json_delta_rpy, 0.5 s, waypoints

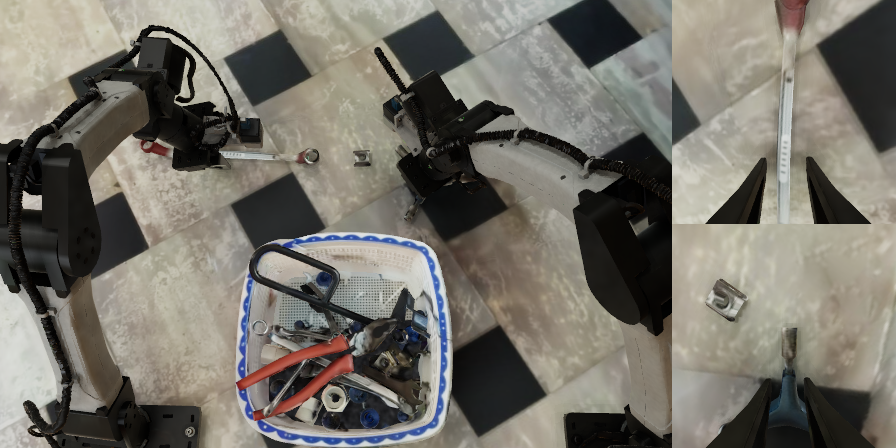R 398 -69 14, 24 20 -95, 62 -78 -1, 34. L 434 252 17, 11 -35 -93, -99 1 -12, 39. Camera -10 3 884, 35 7 -94, 2 -100 -6

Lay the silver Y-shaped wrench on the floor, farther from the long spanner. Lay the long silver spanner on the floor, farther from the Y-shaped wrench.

{"right": {"position": {"x": 2.7, "y": 1.0, "z": -1.9}, "rotation": {"roll": 0.1, "pitch": -0.3, "yaw": 0.4}, "grip": 0.00}, "left": {"position": {"x": -0.2, "y": -0.2, "z": -4.3}, "rotation": {"roll": 0.7, "pitch": 0.1, "yaw": 0.4}, "grip": 0.00}}
